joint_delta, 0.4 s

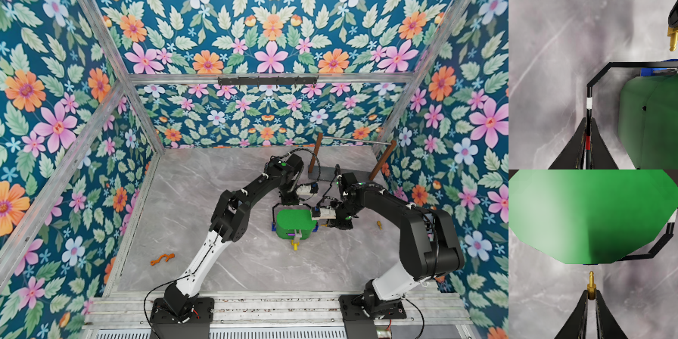R joints 8 93 57 -50 -15 -79, 274 -224 59, 2 25 -97, 100 -4 1, 11. L joints -41 148 137 -66 19 47, 376 -100 53, -5 -38 -92, -100 3 4, 6. Camera -114 71 888, 63 0 -78, -2 -100 -1

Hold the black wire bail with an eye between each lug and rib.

R500500500500500500489 L499500485519497501494
